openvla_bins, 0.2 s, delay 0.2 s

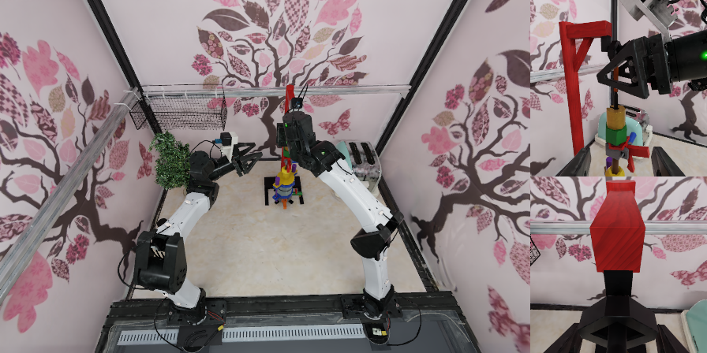R 89 -172 731, -2 -57 82, 100 -2 2, 58. L -34 -88 720, 88 -46 14, 45 68 -57, 48. Camera 894, -1 -65 -76

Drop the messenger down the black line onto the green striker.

130 141 122 126 130 128 170 128 128 128 128 128 128 141
